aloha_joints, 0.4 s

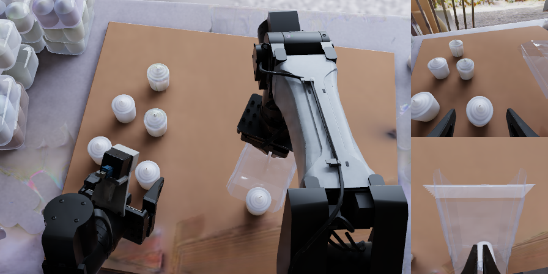R joints 8 119 99 -71 0 26, 391 -95 84, -1 -1 -100, -30 -95 1, 8. L joints 0 78 9 44 16 6, 326 102 78, 88 -28 -39, -30 -95 2, 61. Camera 54 -27 806, 43 5 -90, 11 -99 0
[-0.002, 1.358, 0.165, 0.772, 0.284, 0.105, 0.65, 0.145, 2.074, 1.733, -1.245, 0.006, 0.446, 0.08]

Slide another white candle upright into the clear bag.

[-0.022, 1.485, 0.215, 0.775, 0.249, 0.114, 0.57, 0.145, 2.074, 1.733, -1.245, 0.006, 0.446, 0.00]
